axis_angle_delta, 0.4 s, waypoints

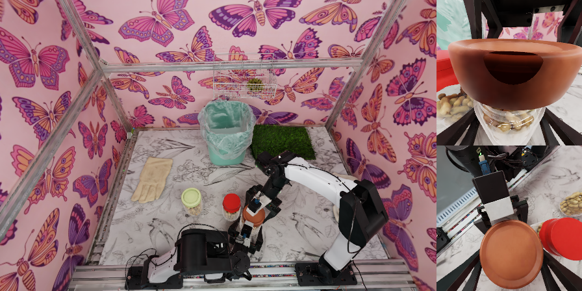R 184 -65 137, -42 45 -79, 71 70 2, 82. L 167 -49 63, 89 -43 -11, -44 -90 0, 84. Camera -109 66 893, 63 0 -77, -2 -100 -2

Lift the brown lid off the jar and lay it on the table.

right position: 7.9 -7.7 0.4; rotation: 0.01 0.04 -1.00 14.5; gripper: 4.3
left position: -0.6 -0.7 -0.5; rotation: 0.24 0.38 -0.89 2.8; gripper: 4.2
